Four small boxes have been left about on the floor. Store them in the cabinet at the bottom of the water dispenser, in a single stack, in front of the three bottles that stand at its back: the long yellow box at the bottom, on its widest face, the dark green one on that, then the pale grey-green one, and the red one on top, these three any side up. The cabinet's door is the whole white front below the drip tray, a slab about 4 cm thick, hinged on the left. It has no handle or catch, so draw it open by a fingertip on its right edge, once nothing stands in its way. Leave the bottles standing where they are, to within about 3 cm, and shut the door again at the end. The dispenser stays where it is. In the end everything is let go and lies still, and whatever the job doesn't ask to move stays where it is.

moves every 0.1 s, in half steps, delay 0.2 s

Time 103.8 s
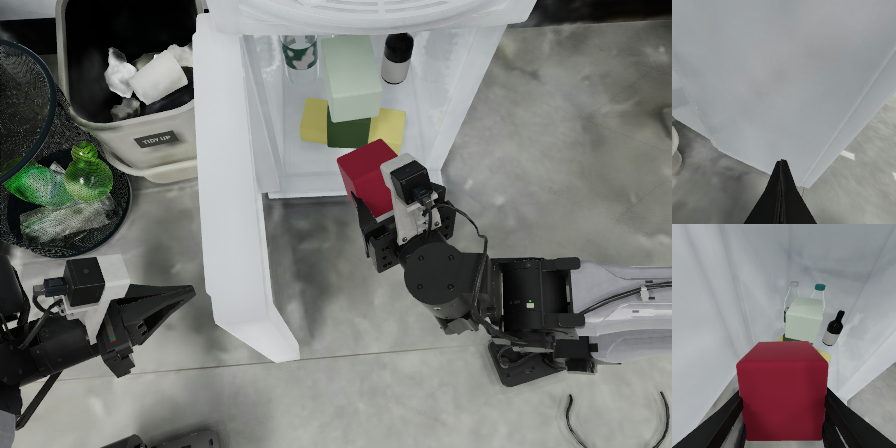C569 R511628314458521588590497544060 L458626278587524543546488412000

R486376529553494546490
R490374526555492549490
R494372527554490551490
R496392543550490545490
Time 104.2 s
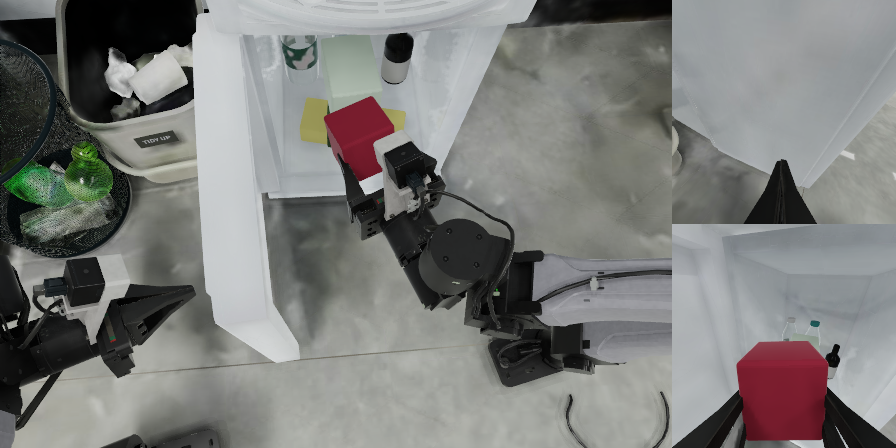C569 R507618321458497591591495542060 L458626278587524543546488412000

R497406555544492542490
R498416543535490537490
R495430540524490532490
R497446541517488528490
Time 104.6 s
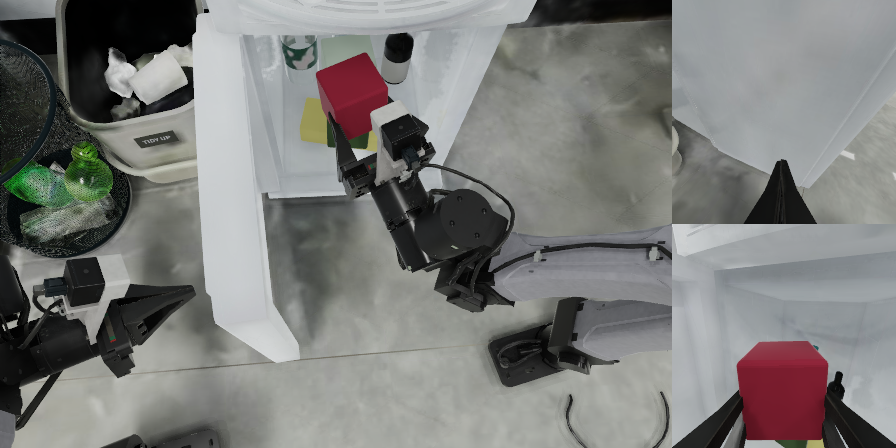C569 R505613332459480589591495540060 L458626278587524543546488412000

R494466557508490523490
R497474539506490523490
R497470539504492522490
R498470543503492519490
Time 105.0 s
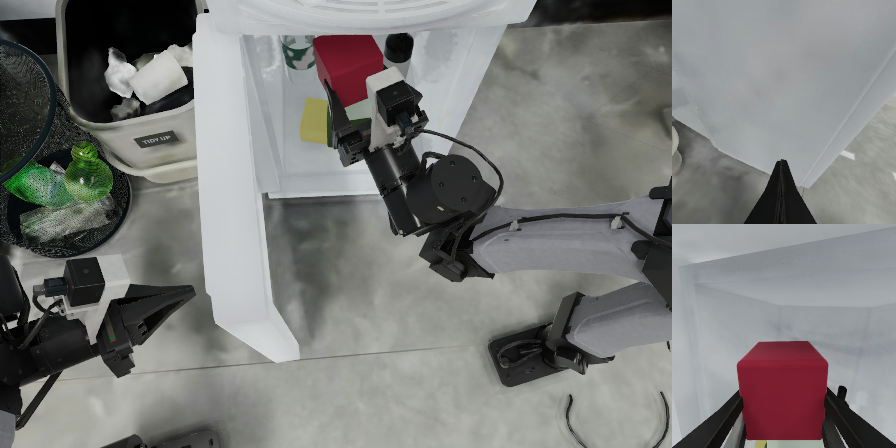C569 R504612342460476589592495540060 L458626278587524543546488412000

R498470549501494517490
R503474534502494515490
R502488515503494518490
R503498505507494519490
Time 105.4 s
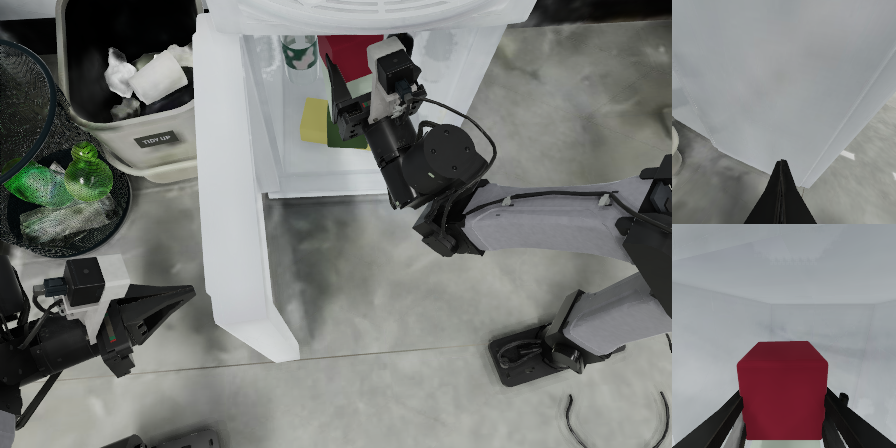C569 R504612351462477590592497538060 L458626278587524543546488412000

R507500504510496522490
R513482499512496524490
R517470492512498524490
R517470492509498519490
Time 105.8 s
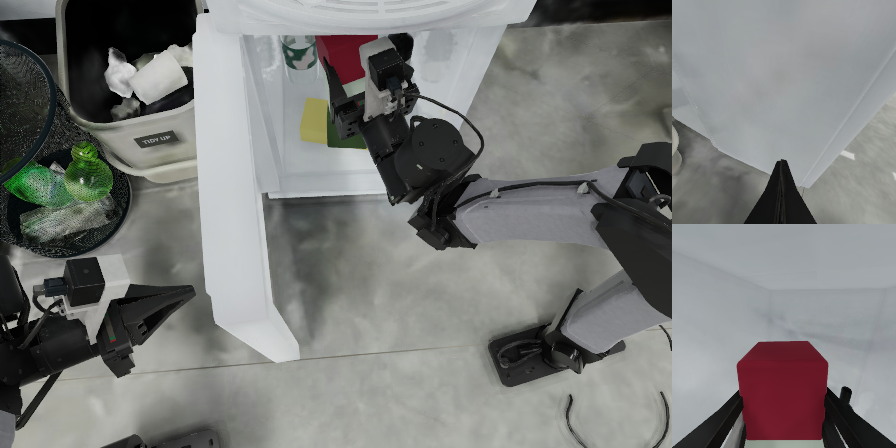C569 R503618354461481590592496538060 L458626278587524543546488412000

R515478492506500516490
R514484494504502514490
R514490496503502511490
R514494496502504509490
R514494496502502509490
R514492496501502511490
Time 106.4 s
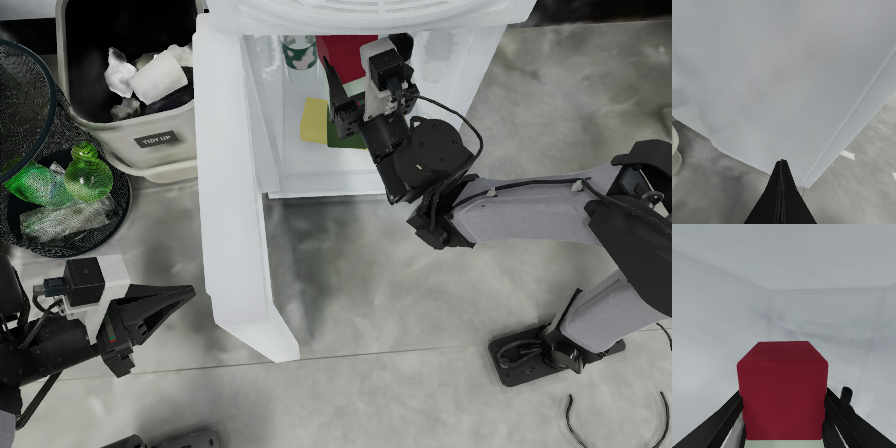C569 R503618354462481590592496538060 L458626278587524543546488412000

R514492496501502511490
R514490496503502511490
R514490496503502511490
R514488496503502511490
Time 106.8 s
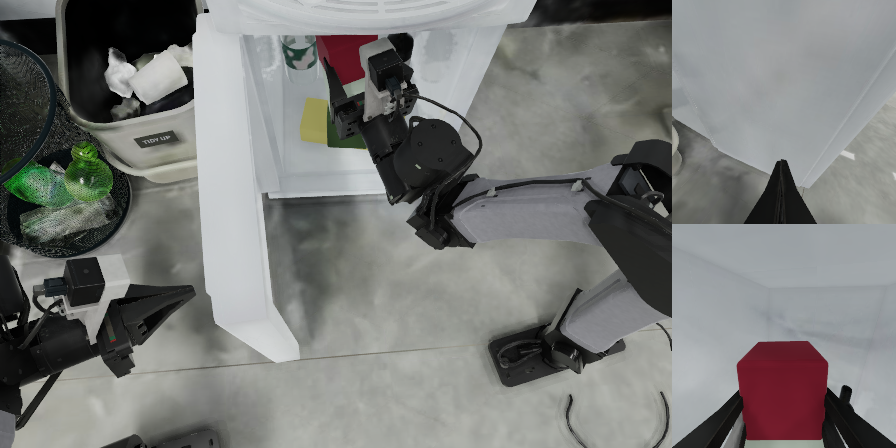C569 R503619354462481591592496538060 L458626278587524543546488412000

R514488494503502511490
R514488496503502511490
R514488496503502511490
R514488496503502511490
R512488493503502511490
R512490495503502511490
R514490496503502511490
R514488496503502511490
R512488495503502511531
R512488495503500511531
R514488496503500511525
R512488495503500511500
R510488493503500511500
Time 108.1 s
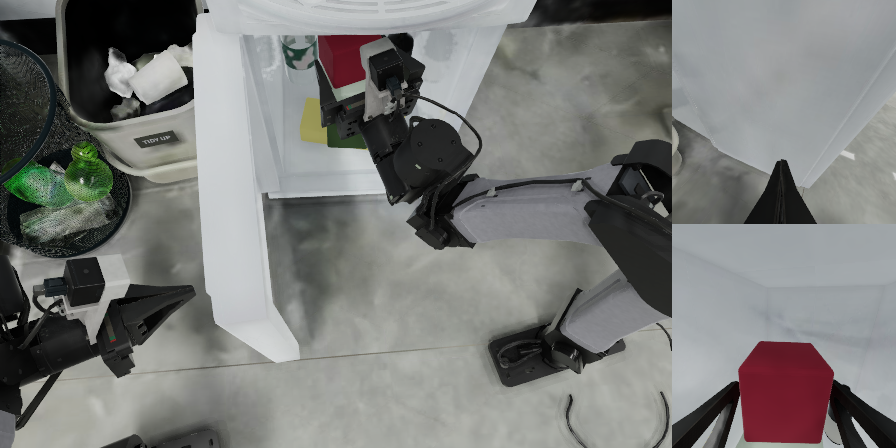C569 R504619354463482591593496537089 L458626278587524543546488412000

R510488493503500511500
R530488469503504513500
R548488447500508515500
R563482431501512517500
R554478420497508512500
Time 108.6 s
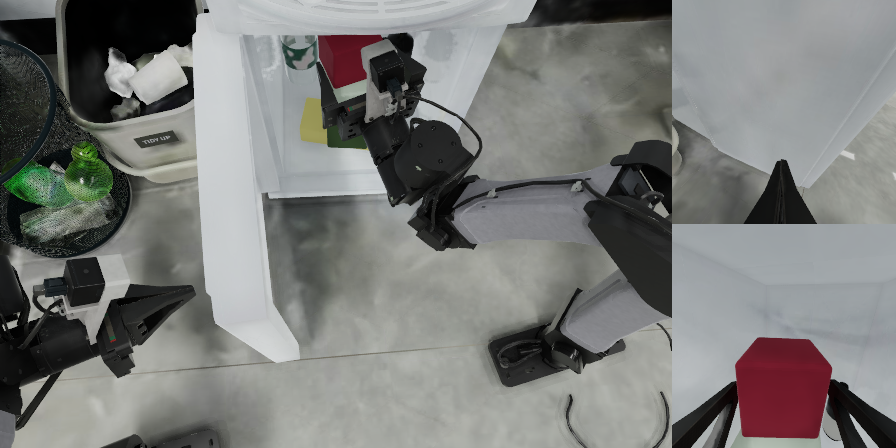C569 R505621353464484592593495536089 L458626278587524543546488412000

R546494419489506503500
R533508435486504498500
R531520442478502496500
R532530447474502495500
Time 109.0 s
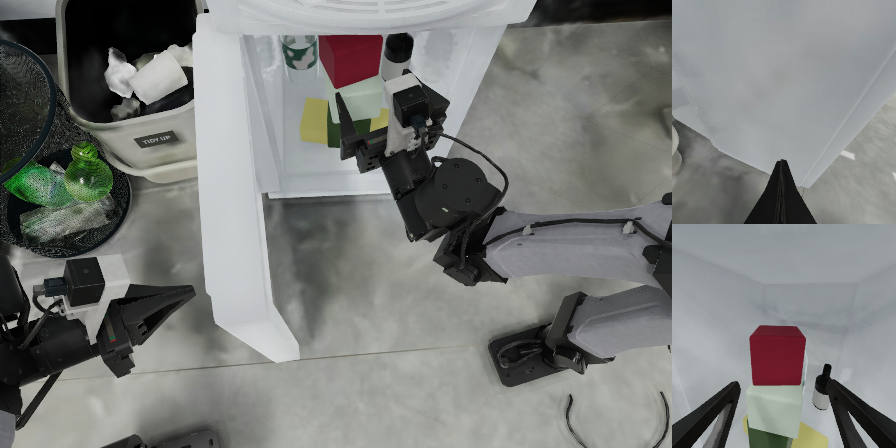C569 R511620341466487593594496534089 L458626278587524543546488412000

R539530449473500494500
R542528454474502495500
R544530463473502492500
R543534464474502490500
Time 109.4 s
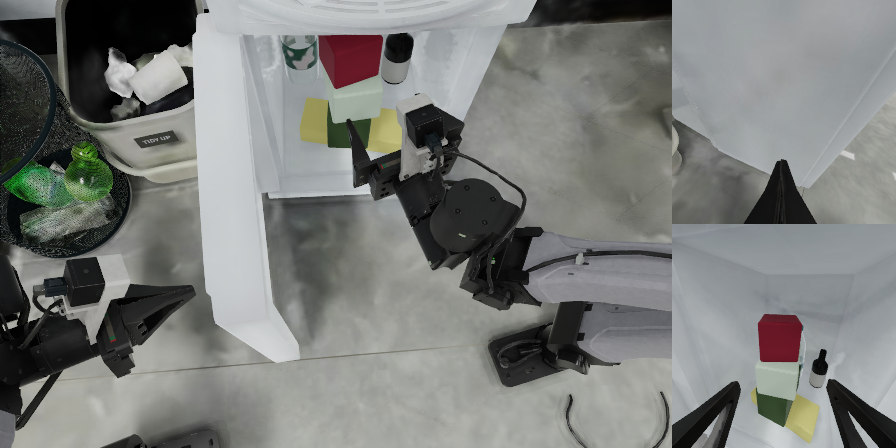C569 R515620333465497593593497535089 L458626278587524543546488412000

R547530467471500492500
R547520472471498494500
R550516477468496495500
R552512479466494497500
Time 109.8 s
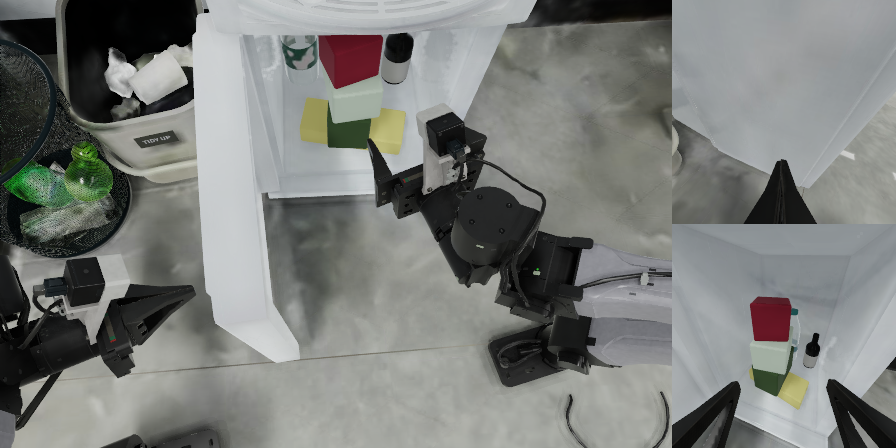C569 R522624327465511593593495536089 L458626278587524543546488412000

R556520478460492495500
R562528478457492492500
R568530472451490488500
R572530464449488488500
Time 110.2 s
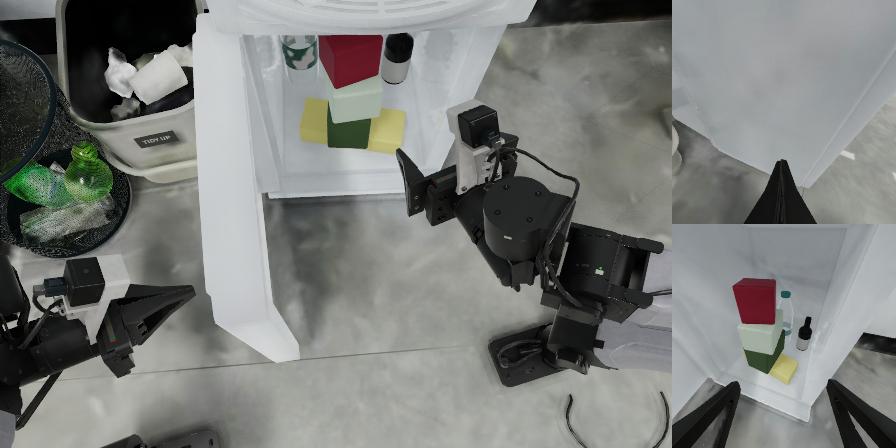C569 R529624325465525590593496537089 L458626278587524543546488412000

R575528457448488485500
R575526448446486485500
R546522455459486490500
R543516450461482491500
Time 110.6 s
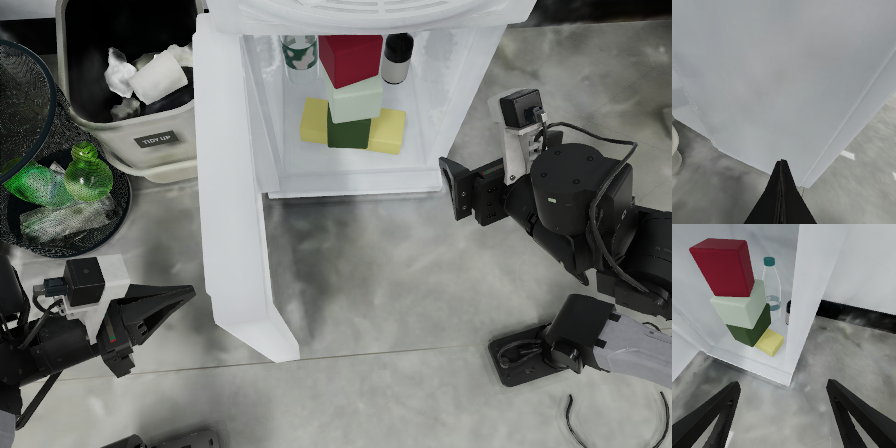C569 R544626323468550581592497538089 L458626278587524543546488412000

R547512445462480489500
R542498454471482494500
R543492450473484494500
R542496445472484496500
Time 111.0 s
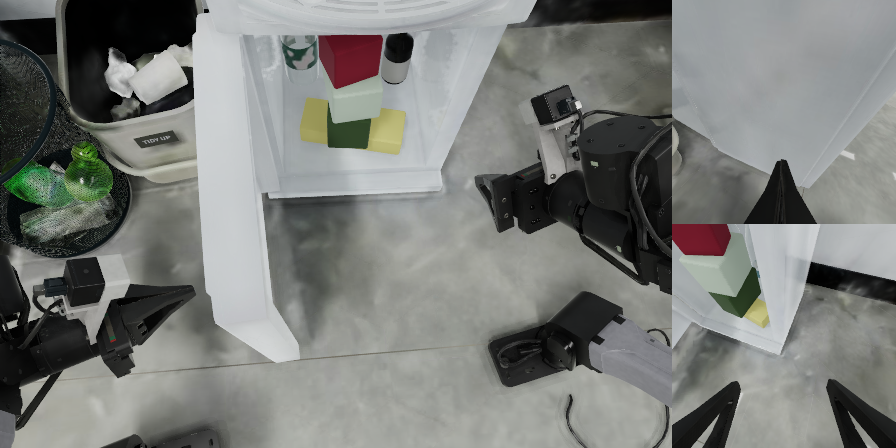C569 R556628318472567569592499538089 L458626278587524543546488412000

R543494450474486497500
R538492463480492498500
R524494474484492499500
R517494484489494501500
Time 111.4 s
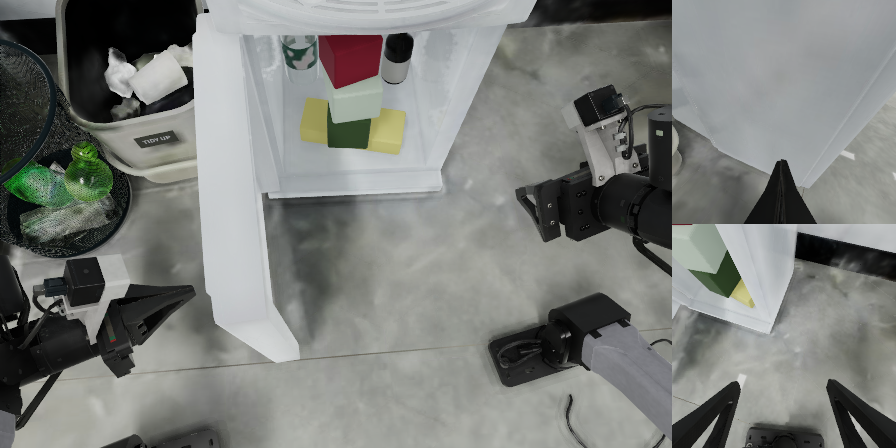C569 R567627312477577559593500536089 L458626278587524543546488412000

R513490491495496503500
R509488496499498504500
R504486499501498504500
R503486503501498502500
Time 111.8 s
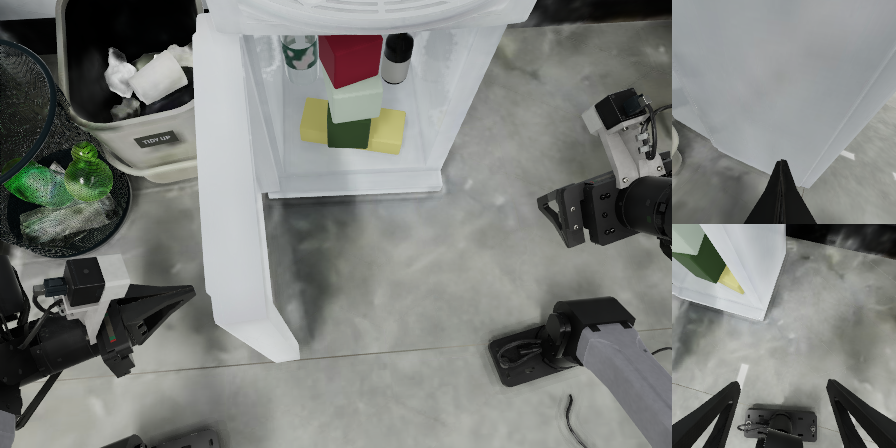C569 R572627309481582553595501533089 L458626278587524543546488412000

R501488504
R497482510508494502500
R494478515515492500500
R492478514514492502500
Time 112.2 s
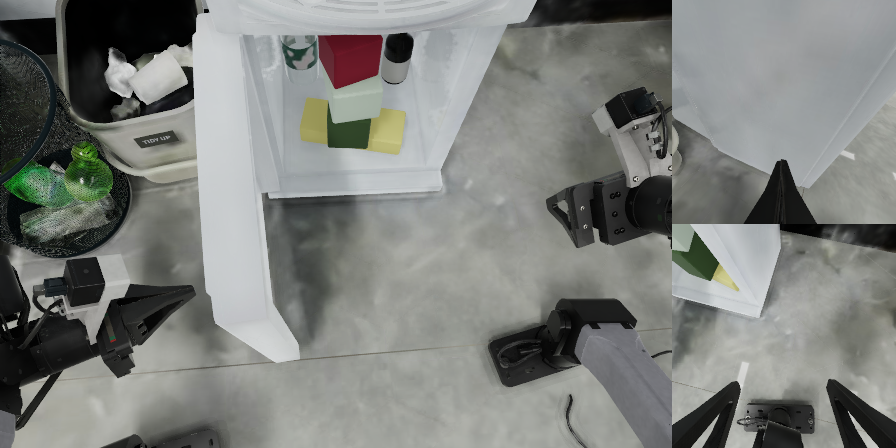C569 R575627308482584552595501531089 L458626278587524543546488412000

R492482514514494502500
R494482515513496504500
R492482514513496504500
R492482514513496504500
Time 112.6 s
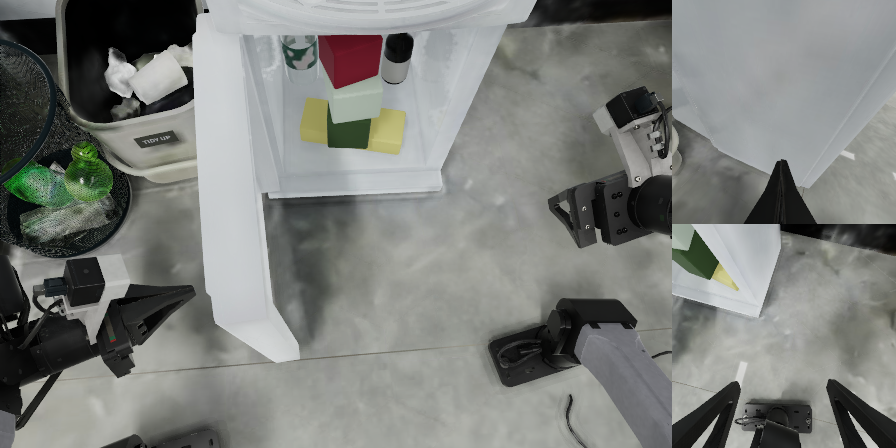C569 R575626308483584552595500532089 L458626278587524543546488412000

R492482514513496504500
R492482514513496504500
R492482514513496504500
R492482514513496504500
R492482514513496504500
R492482514512496503500
R494484513510498503500
R495488511508498502500
R497490510508498502500
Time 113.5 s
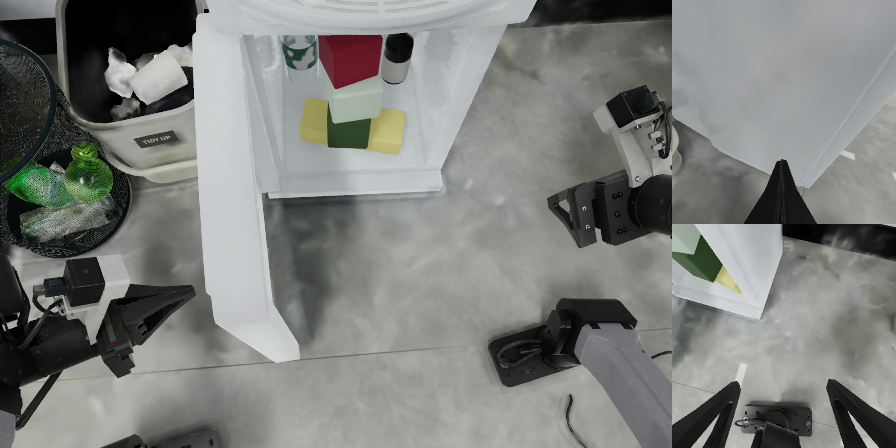C569 R574626309481582553594500533089 L458626278587524543546488412000

R497490510506500502500
R497490510506500502500
R498492508
R500492508
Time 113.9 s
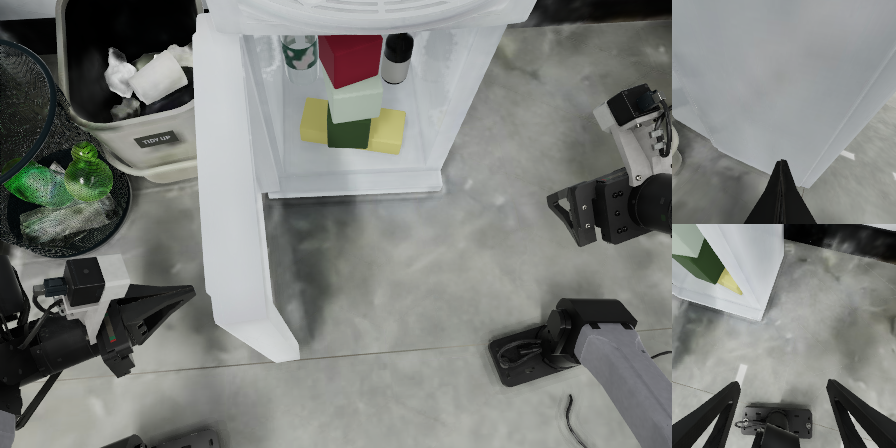C569 R574625309481582554594500534089 L458626278587524543546488412000

R500492508
R500492508
R500492508
R500492508
R500492508
R500492508
R500492508
R500492508 L510500509497498503500
R498492508 L520498518496494505500
R498492508 L540496526499492504500
R498492506 L550494535501486502500
R500494506 L562490547504480499500
R500494506 L566482554509474496500
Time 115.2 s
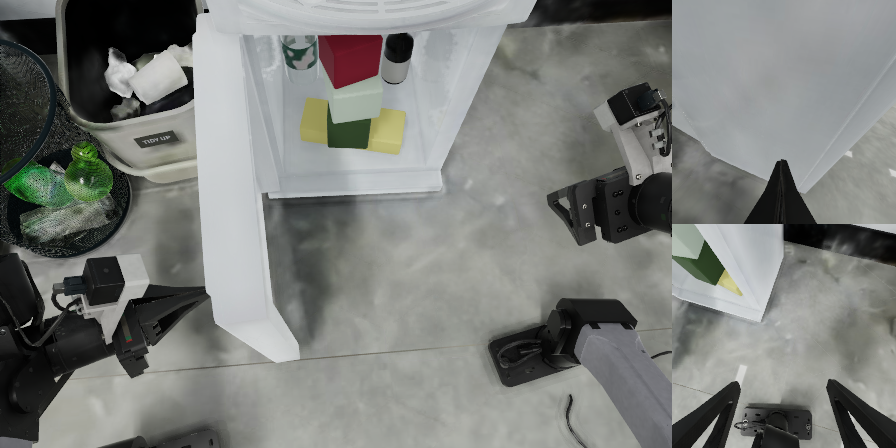C569 R574625309481582554594500534089 L464626278588526540544488411000

R500494506 L563476557514470494500
R498494506 L561472565519464493500
R498494506 L561470569521462491500
R498494506 L565470570524460490500
